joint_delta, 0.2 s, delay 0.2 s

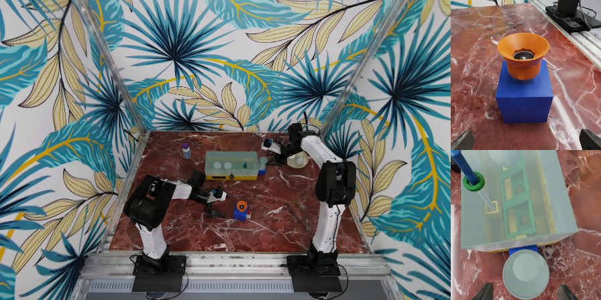R joints 4 121 102 -58 -39 -72, 446 -169 120, 11 64 -76, 99 -17 0, 55. L joints -22 105 43 -8 68 69, 224 43 58, -23 -91 -35, -97 25 -1, 90. Camera -106 55 889, 62 -1 -78, 0 -100 1

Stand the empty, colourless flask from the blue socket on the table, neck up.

R517515483540507521501 L500500500500500500501
